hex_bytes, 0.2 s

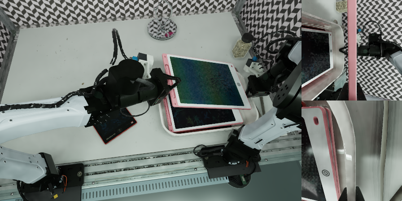R 373 642 358, -22 98 -1, 97 22 12, 7. L 77 476 312, 83 32 46, 34 -94 5, 6. Camera 704, 0 89 46, 100 0 0

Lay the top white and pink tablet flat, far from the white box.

800800800800800800FFF8028048037F0805808FFF
